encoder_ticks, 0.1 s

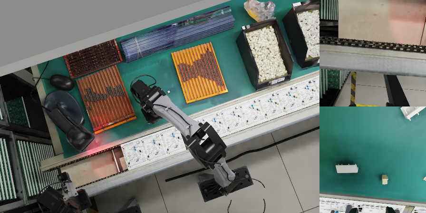R joints 25 122 96 -69 0 16, 345 -62 56, -9 -3 -100, 16 -99 1, 29. L joints 36 58 42 -65 5 30, 142 320 104, 16 2 -99, 10 -100 0, 30. Camera 149 -5 1337, 18 -6 -98, -33 -94 0
2335,3434,3137,1268,2046,2229,29,2452,2703,2525,1307,2109,2392,30

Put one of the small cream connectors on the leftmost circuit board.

2314,3457,3178,1237,2041,2184,30,2452,2703,2525,1307,2109,2392,30
